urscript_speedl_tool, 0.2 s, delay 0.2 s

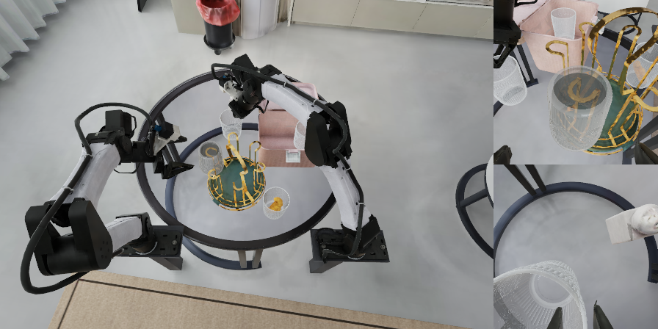R -26 741 623, -32 91 28, 66 1 75, 22. L -171 657 404, 87 42 25, 27 -1 -96, 91. Camera 833, 1 87 49, 100 -1 0

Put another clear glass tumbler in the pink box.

speedl(in_tool([0.004, 0.001, -0.006, 0.01, 0.02, -0.01]), a=5) # right
rq_move(206) # right
speedl(in_tool([0.000, 0.000, 0.000, 0.00, 0.00, 0.00]), a=5) # left
rq_move(2) # left
